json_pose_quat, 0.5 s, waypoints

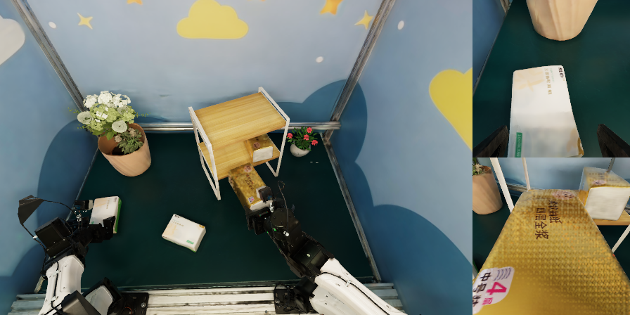R 252 -151 207, 86 36 -36, 39 -92 2, 75. L 255 405 86, 82 0 -57, 0 -100 1, 92. Camera -96 -52 893, 62 -4 -79, -3 -100 3
{"right": {"position": [0.252, -0.151, 0.207], "rotation": [0.104, -0.806, -0.171, -0.557], "gripper": 0.075}, "left": {"position": [0.255, 0.405, 0.086], "rotation": [0.004, 0.886, 0.005, 0.463], "gripper": 0.092}}

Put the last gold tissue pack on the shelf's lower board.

{"right": {"position": [0.253, -0.147, 0.226], "rotation": [0.121, -0.791, -0.168, -0.576], "gripper": 0.055}, "left": {"position": [0.255, 0.405, 0.087], "rotation": [0.004, 0.886, 0.004, 0.463]}}
